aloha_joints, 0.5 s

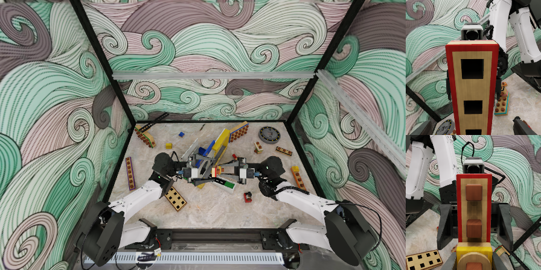R joints 31 72 33 56 -62 -21, 193 -14 300, -7 99 13, 81 -2 58, 30. L joints -28 71 34 51 67 23, 194 26 301, -9 -99 9, -81 2 -58, 75. Camera -116 52 876, 65 1 -76, 0 -100 -1
[-0.491, 1.237, 0.589, 0.893, 1.170, 0.407, 0.78, 0.539, 1.259, 0.572, 0.974, -1.074, -0.373, 0.31]

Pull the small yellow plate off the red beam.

[-0.503, 1.259, 0.594, 0.890, 1.153, 0.415, 0.78, 0.539, 1.259, 0.572, 0.974, -1.074, -0.373, 0.00]
